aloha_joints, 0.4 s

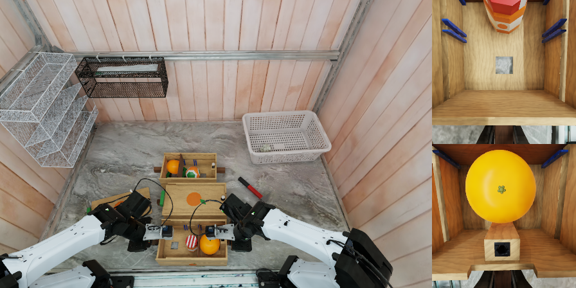R joints 49 70 38 -47 -9 -39, 123 -125 54, 1 26 -97, 100 -3 0, 16. L joints -37 63 34 -47 18 53, 130 144 53, -1 -38 -93, -100 3 0, 16. Camera -119 -62 882, 63 -1 -77, -2 -100 0
[-0.641, 1.106, 0.599, -0.821, 0.309, 0.918, 0.17, 0.847, 1.214, 0.671, -0.826, -0.163, -0.685, 0.17]

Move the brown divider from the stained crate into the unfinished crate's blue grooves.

[-0.639, 1.118, 0.594, -0.805, 0.312, 0.921, 0.38, 0.847, 1.222, 0.662, -0.817, -0.159, -0.685, 0.39]
